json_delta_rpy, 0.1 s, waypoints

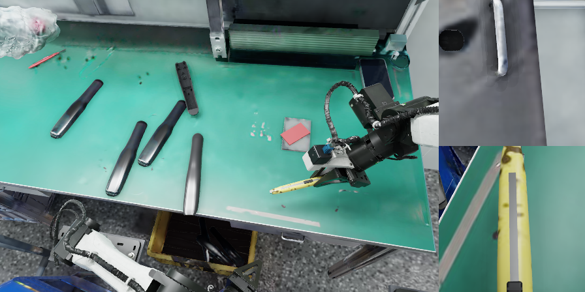R 217 -103 83, -28 64 -72, 92 39 -1, 14. L 48 4 -134, 83 -47 -29, -28 10 -96, 38. Camera -83 -2 717, 48 17 -86, 19 -98 -9

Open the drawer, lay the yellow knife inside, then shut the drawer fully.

{"right": {"position": {"x": -0.8, "y": -1.3, "z": -3.2}, "rotation": {"roll": -0.3, "pitch": 0.2, "yaw": 0.0}, "grip": 0.00}, "left": {"position": {"x": -4.1, "y": -13.1, "z": 13.0}, "rotation": {"roll": -5.2, "pitch": 1.8, "yaw": 0.1}}}
